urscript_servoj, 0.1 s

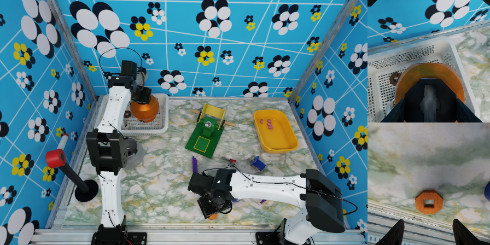R joints 68 96 63 -58 0 46, 106 -42 55, -1 0 -100, 37 -93 0, 65. L joints -2 127 131 -58 7 10, 562 260 205, 58 -14 -80, -25 -97 -1, 66. Camera -126 86 876, 62 -2 -78, -1 -100 2
servoj([1.1880, 1.6696, 1.1051, -1.0103, 0.0010, 0.8033]) # right
rq_move(75) # right
servoj([-0.0403, 2.2157, 2.2949, -1.0091, 0.1285, 0.1684]) # left
rq_move(72) # left

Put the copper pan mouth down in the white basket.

rq_move(76) # right
servoj([-0.0355, 2.2051, 2.1954, -0.7740, 0.1372, 0.1881]) # left
rq_move(184) # left
